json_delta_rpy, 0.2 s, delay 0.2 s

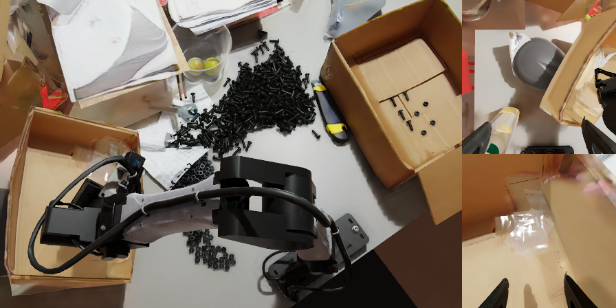R 320 63 75, 67 -3 -74, -66 -49 -57, 53. L 269 274 304, 43 -2 -90, -1 -100 2, 92. Camera -14 -18 932, 29 -19 -94, -55 -84 0

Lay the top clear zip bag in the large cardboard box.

{"right": {"position": {"x": 0.8, "y": 0.4, "z": 0.9}, "rotation": {"roll": 0.2, "pitch": -0.4, "yaw": 0.0}}}
